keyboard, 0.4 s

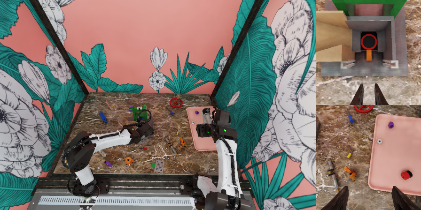R 270 688 386, -10 82 57, 99 1 16, 64. L -103 845 413, -2 86 51, 100 -1 6, 19. Camera 910, 1 78 63, 100 -2 0

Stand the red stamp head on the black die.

R> d2 f4 w2 i1 e1 x14 L> a4 r3 s2 k1 e1 x1
